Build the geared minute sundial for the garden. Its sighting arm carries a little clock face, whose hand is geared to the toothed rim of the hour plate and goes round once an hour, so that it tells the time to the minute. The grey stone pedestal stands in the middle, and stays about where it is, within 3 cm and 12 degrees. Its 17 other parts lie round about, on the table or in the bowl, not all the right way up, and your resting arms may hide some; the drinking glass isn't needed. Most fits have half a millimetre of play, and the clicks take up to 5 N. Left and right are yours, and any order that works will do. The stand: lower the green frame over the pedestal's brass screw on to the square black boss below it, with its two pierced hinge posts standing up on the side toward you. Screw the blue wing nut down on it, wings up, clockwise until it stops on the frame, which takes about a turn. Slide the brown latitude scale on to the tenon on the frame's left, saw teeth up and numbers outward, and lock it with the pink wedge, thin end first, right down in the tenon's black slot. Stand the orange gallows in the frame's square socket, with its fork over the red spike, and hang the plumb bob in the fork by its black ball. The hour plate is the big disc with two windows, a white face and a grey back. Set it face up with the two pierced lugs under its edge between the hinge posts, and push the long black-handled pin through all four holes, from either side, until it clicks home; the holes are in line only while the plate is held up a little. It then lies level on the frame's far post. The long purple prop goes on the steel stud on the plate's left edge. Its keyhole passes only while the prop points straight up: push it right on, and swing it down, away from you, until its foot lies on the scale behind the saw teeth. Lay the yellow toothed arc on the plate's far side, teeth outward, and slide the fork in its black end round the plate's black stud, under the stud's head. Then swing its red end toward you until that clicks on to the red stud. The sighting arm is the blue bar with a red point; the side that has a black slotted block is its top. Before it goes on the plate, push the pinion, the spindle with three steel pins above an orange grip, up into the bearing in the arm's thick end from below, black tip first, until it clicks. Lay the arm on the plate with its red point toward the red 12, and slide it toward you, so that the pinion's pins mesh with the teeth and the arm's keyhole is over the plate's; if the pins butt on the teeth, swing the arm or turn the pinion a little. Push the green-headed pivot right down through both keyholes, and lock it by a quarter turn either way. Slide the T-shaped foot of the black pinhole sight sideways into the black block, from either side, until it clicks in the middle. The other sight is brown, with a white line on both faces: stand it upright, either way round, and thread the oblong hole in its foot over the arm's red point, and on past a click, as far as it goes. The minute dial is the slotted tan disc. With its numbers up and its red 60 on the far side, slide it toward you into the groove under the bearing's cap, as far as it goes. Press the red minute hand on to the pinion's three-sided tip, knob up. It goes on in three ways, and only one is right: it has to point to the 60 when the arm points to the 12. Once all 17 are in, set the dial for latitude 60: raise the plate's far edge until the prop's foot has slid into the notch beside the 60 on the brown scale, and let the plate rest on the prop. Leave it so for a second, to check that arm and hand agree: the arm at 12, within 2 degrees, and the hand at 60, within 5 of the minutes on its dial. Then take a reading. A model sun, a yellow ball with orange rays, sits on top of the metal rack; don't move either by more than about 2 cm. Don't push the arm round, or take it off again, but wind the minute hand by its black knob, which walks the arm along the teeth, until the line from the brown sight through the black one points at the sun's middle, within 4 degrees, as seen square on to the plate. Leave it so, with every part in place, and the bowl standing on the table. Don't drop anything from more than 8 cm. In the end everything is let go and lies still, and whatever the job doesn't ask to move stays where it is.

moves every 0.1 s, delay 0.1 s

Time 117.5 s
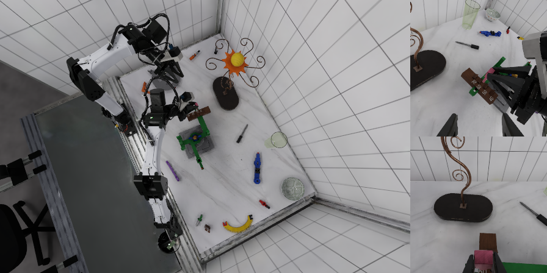C580 R491700324583542537542497409018 L472681347569548446458466416044

R498503508510503498490
R498500506509503498490
R499497505508503498490
R499491506509502499490
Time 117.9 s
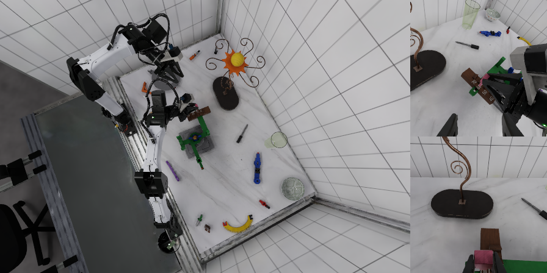C580 R490705324583542536541496409018 L472681347569548446458466416044

R499493506509502499490
R499495505508502499490
R500498505507502499490
R499496505507502499490
